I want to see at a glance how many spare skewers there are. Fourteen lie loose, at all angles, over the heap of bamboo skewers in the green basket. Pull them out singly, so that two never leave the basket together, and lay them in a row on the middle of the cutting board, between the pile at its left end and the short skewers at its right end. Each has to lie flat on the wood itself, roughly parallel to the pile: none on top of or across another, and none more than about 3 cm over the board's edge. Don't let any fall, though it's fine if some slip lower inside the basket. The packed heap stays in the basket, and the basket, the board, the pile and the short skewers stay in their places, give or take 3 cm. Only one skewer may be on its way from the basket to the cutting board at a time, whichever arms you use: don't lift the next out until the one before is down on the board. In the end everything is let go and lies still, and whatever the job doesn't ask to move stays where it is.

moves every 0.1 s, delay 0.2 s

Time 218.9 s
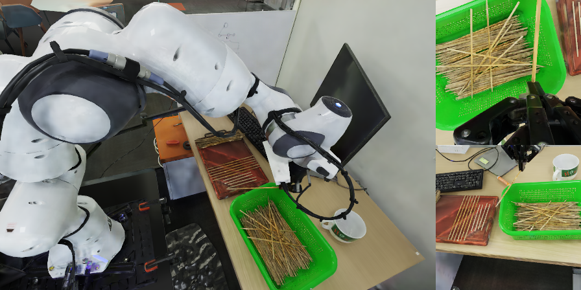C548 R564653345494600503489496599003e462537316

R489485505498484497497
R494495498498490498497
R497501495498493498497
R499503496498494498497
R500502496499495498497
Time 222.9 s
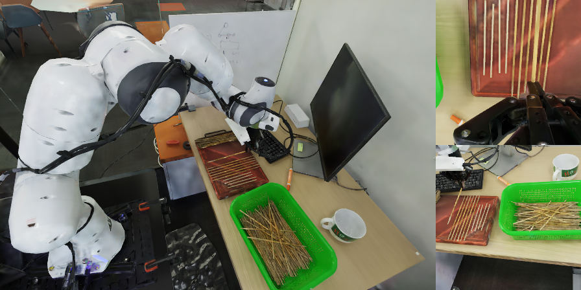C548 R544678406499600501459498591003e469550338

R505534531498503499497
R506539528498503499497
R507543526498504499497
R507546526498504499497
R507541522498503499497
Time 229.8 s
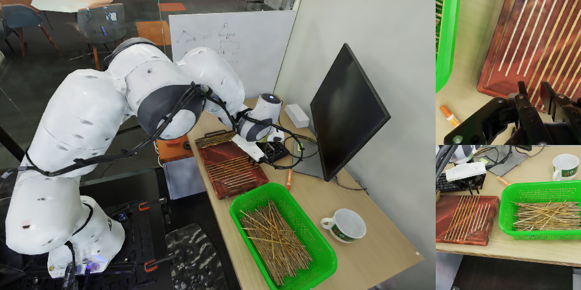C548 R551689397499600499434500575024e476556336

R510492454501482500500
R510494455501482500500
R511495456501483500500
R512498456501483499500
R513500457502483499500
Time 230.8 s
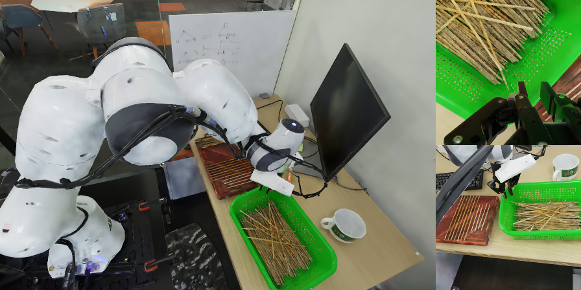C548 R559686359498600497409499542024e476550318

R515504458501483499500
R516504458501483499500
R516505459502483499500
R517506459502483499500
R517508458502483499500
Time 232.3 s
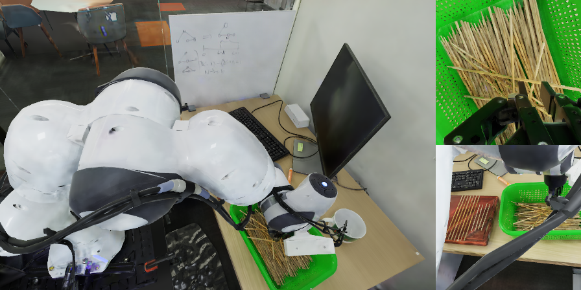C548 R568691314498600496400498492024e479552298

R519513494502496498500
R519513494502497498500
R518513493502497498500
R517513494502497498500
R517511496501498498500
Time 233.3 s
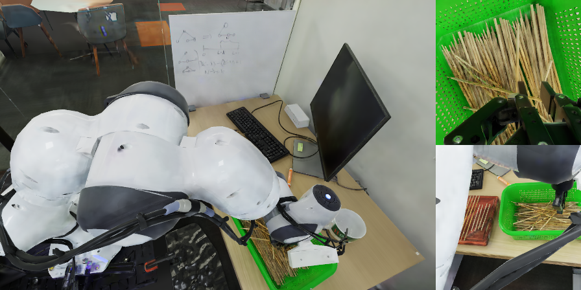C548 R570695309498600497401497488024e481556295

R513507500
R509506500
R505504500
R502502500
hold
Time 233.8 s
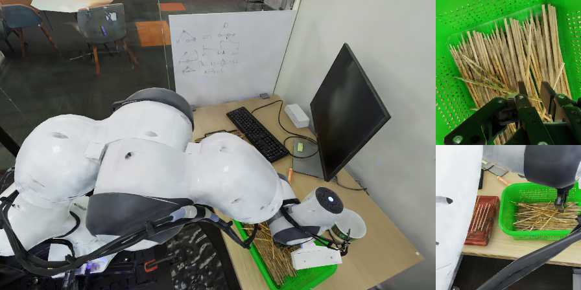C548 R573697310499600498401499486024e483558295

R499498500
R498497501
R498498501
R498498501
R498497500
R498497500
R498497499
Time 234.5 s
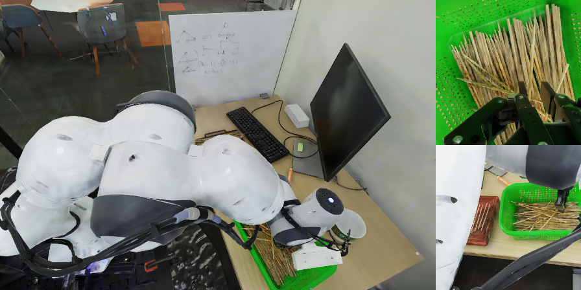C548 R574697310500600498401499486024e483559295

R498497500
R498497500
R498498500
R497499501
R497500501
R497500500
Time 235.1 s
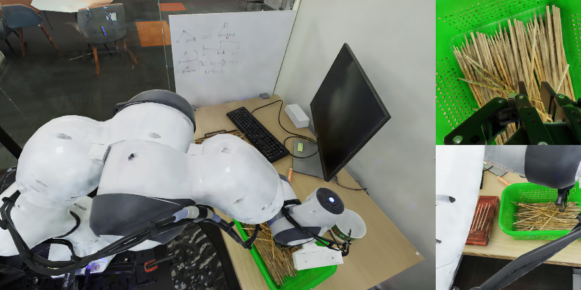C548 R574697309500600498401500486024e483559295

R497500500
R497500500
R498500500
hold
hold
hold
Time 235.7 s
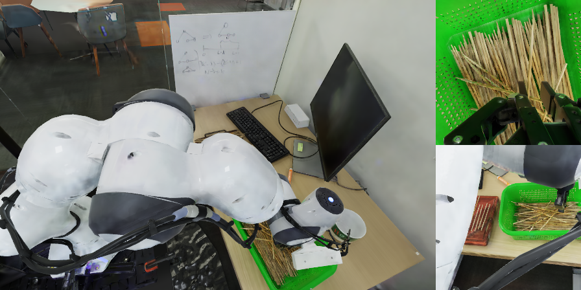C548 R573697310499600498401499486024e483558295

hold
R500505500
R499510500
R499513500
R501513500
R503515501
R505516502
R505518502
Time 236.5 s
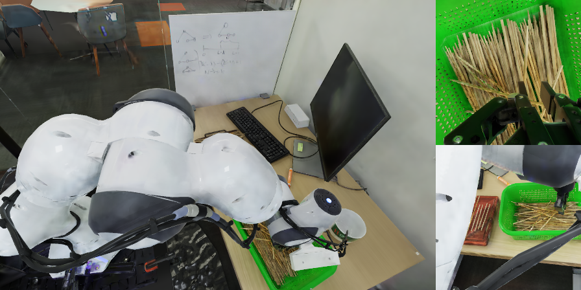C548 R572698309499600497401498486024e483558295

R506517502
R506516502
R507514502
R507511502
R508510501
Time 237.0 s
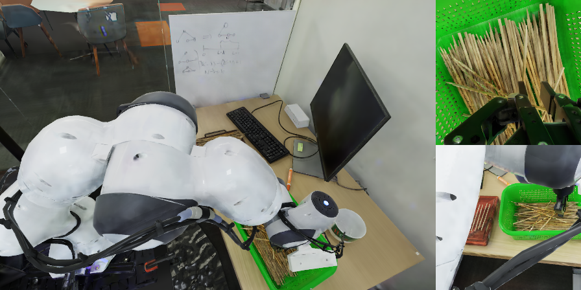C548 R571701309498600498401498486024e484560295

R508509501
R508509501
R508509501
R507508501
R507506500
R506504500
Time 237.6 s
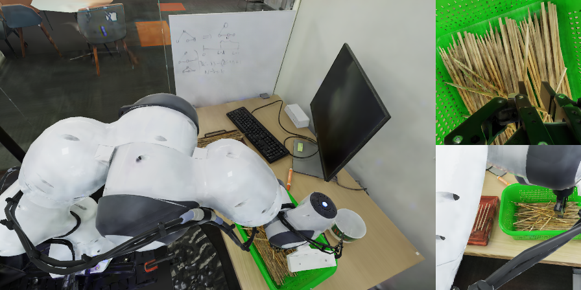C548 R571702309499600498401499486024e484561295

R504501499
R502499500
R500498500
hold
R498499500
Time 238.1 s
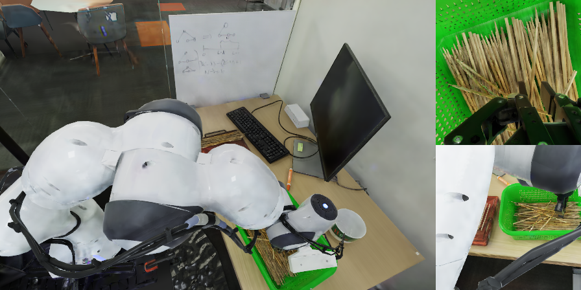C548 R573704309500600498401499486024e486562295

R498499500
R498499500
R498499500
R498499500
R498499500
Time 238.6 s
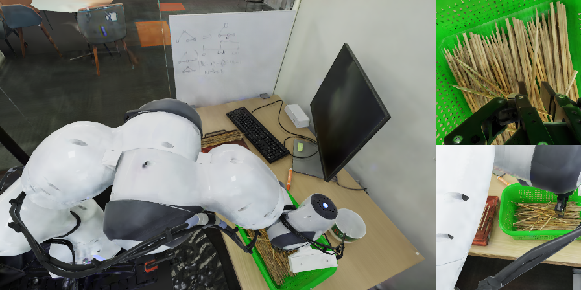C548 R573704309500600498401500486024e486563295

R498499500
R498499500
R498499500
R498499500
R498499500
R498499500
R498499500500501500476
R498499500500501500476
R498499500500500500479
R498499500500500500488
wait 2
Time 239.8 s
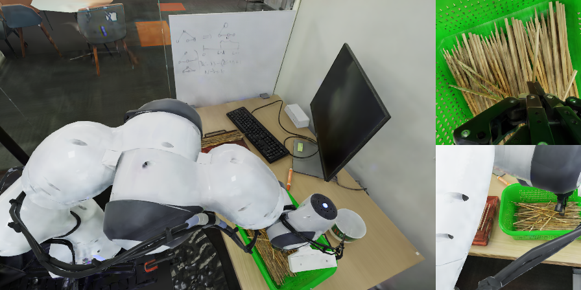C548 R573704309500600498401499487003e486562295

hold
hold
hold
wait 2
R501493500
R501488500
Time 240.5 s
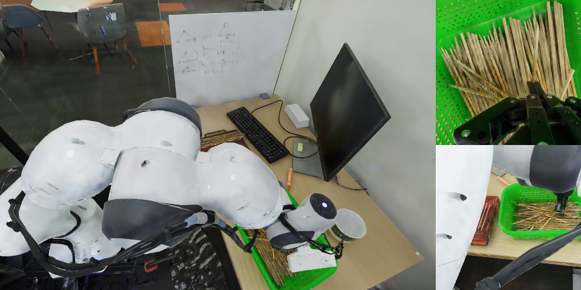C548 R573704309499600498401499487003e485562295

R500471503501505500497
R497457506501509500497
R492452514501516501497
R487452521501522502497
R484456527502525502497
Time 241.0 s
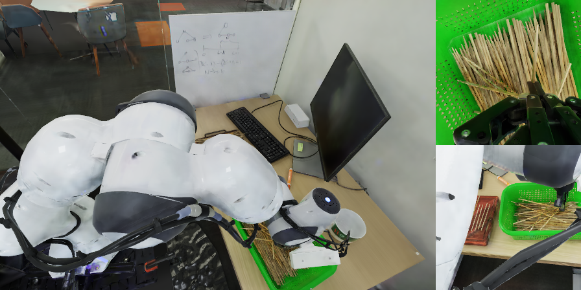C548 R574697310501600497400501492003e483558296

R483461530502526502497
R483463531502527502497
R483464530501527502497
R484463529501527502497
R485463528501527502497
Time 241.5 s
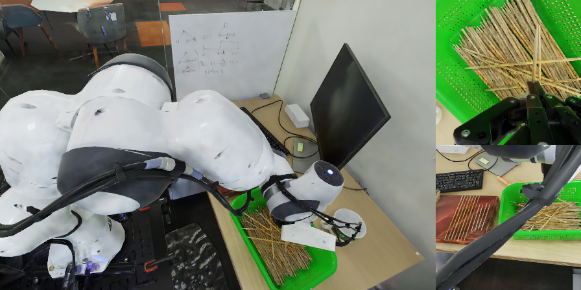C548 R571681320501600498403502522003e475548301

R485463527501527502497
R485463527501528502497
R486463527501528501497
R486463528502527501497
R486463528502527501497
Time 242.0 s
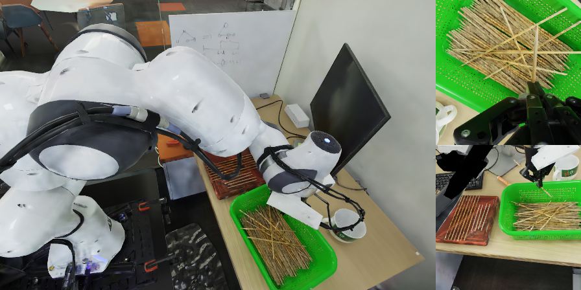C548 R566667331501600498416502554003e467541307

R486463528502527502497
R486463528502527502497
R486463529502527502497
R487463529502527502497
R487463529502527502497
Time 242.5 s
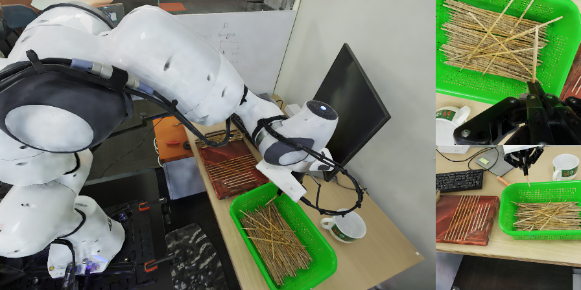C548 R562654341501600499439502579003e459535312

R491473521502520502497
R495484513502512502497
R499493507502506502497
R501499503502503503497
R501501503502501503497
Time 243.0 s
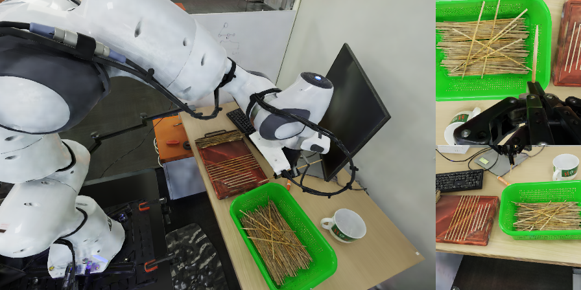C548 R558643349502600498461502592003e452532314

R501501504502501503497
R502500505502500502497
R503500505
R504500504
R504501502
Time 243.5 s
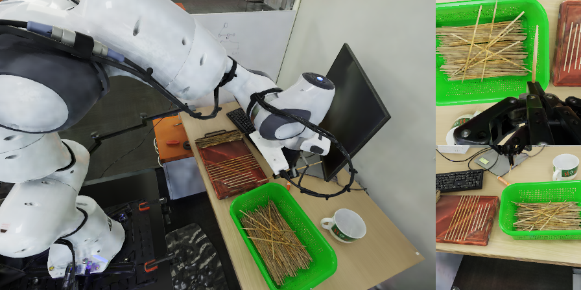C548 R558643349500600499464501593003e452532314

R504502501
R503502500
hold
hold
hold
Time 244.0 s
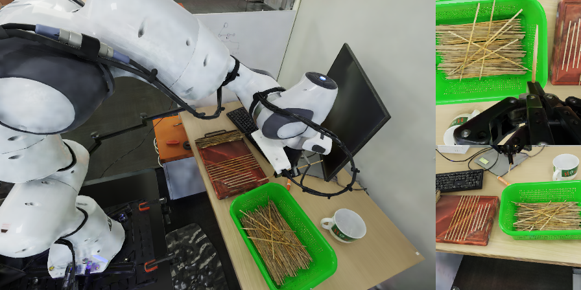C548 R559643350499600500463500593003e453532314

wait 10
R490507510
R483514520
R476521529
R472526535
R473527536500502498497
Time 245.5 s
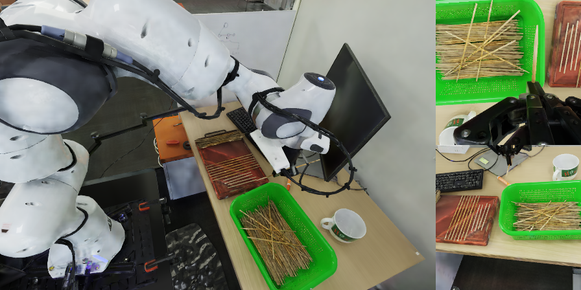C548 R557645352498600500461499592003e453533315

R474528535500503497497
R475528533500503497497
R476528533500503497497
R477529532500502496497
R478530533500502496497
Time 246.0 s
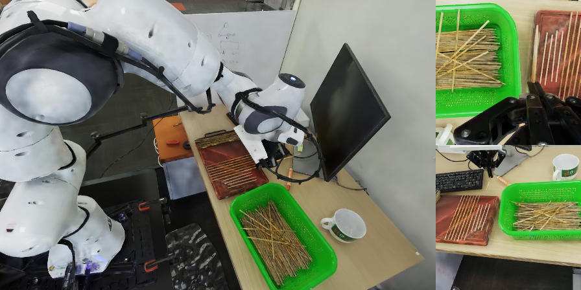C548 R546653366496600500461498592003e452533318

R478531533500502496497
R478531532499502496497
R478531533499502496497
R478531533499502497497
R479530534499502497497
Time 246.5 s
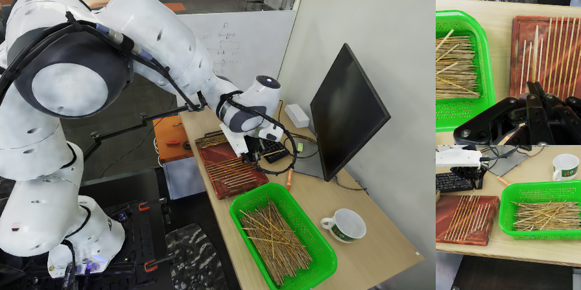C548 R536661377496600501461498592003e453533321

R479530534500501496497
R479531534500501496497
R478531534500501496497
R478533534500502497497
R479534534501502497497
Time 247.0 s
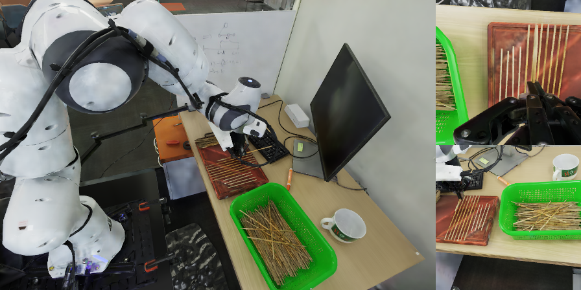C548 R527670389497600500461499592003e455536326

R479534534501502497497
R481537533501501497497
R482539532501501497497
R484540531501501497497
R488543529501501497497
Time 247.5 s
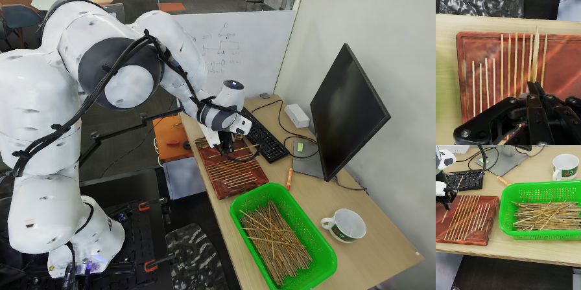C548 R517680400497600500461499592003e458540333

R491546527501502497497
R493546525501502497497
R497537520501501497497
R500534516501501497497
R503530512501501497497
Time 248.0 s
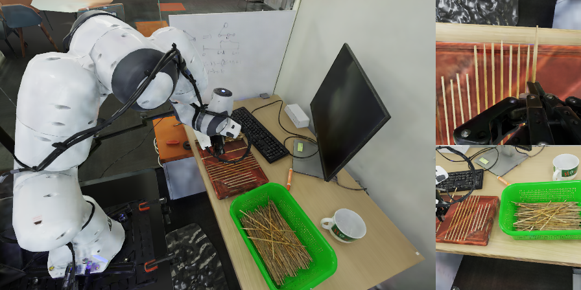C548 R509695409497600499461499592003e463547341

R504527510501501496497
R504525509501501497497
R503523509502501497497
R503520509502501497497
R503518509502501497497
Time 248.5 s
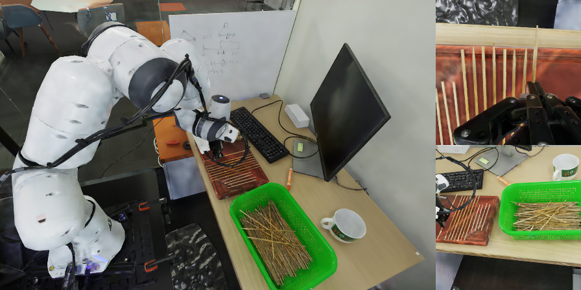C548 R508703411497600498461500592003e466553346

R502517508502501497497
R501516509502501497497
R501516508501501497497
R501513508501501497497
R502510508502501497497
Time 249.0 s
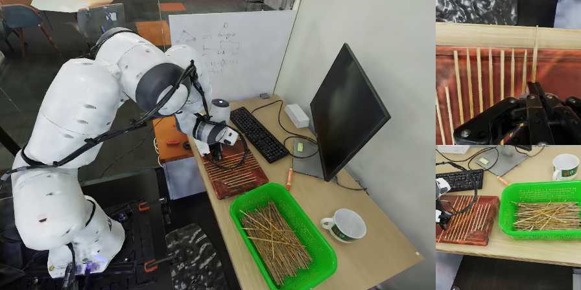C548 R508707412497600499462500592003e467555348

R502508507502501497497
R503507506502501497497
R502506506502501497497
R502506506502501497497
R501506505
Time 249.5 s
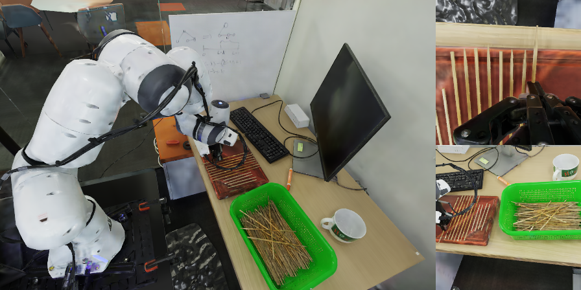C548 R508709412497600499462500592003e468557349

R500505503
R500502502
hold
hold
hold
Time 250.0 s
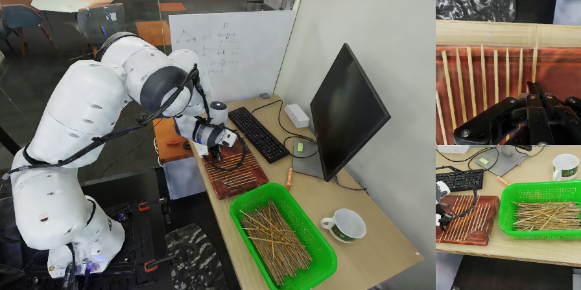C548 R508711414499600500463499593003e468558350

hold
hold
hold
R499499499499500500514
R499499499499500500506
R499499499499500500505
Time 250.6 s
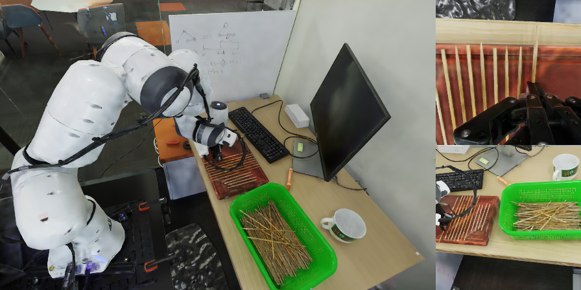C548 R509711414499600501463499593003e468558350

hold
hold
hold
hold
hold
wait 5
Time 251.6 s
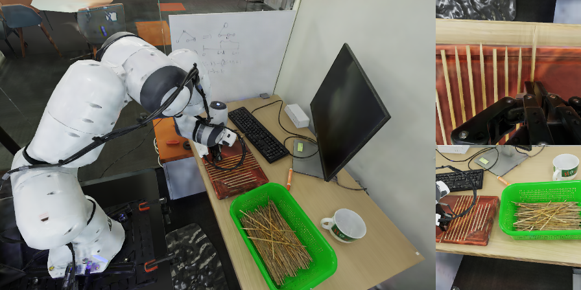C548 R508711414500600500463500593008e468558350

hold
hold
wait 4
R501478497
R502456495500501501500
R510446478500503503516
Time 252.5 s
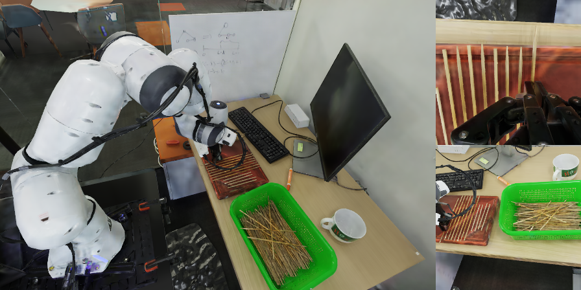C548 R508710414500600500463500593008e468558350

R516444461501506506516
R517457450501506507513
R517471446502505507500
R513481450502503507500
R503491468502501506500
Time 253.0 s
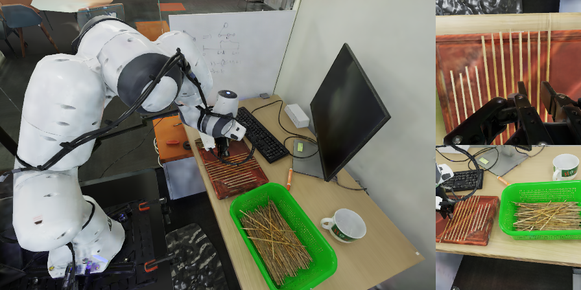C548 R517694405498600497469502595024e464548341

R503491472503501506500
R505490472503502506500
R509487467503503506500
R507489473503501505500
R509490471503501505500
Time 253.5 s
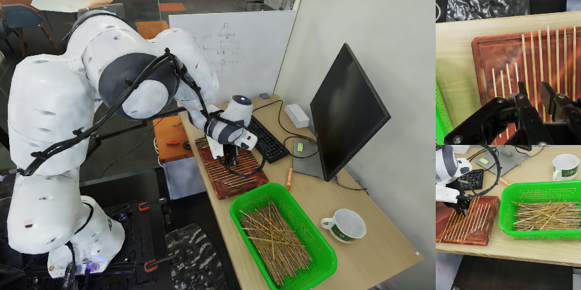C548 R523689390493600496474502597024e464544333

R509491469503502505500
R512491465503503506500
R509493473503502505500
R512495471503502505500
R514496470503502505500
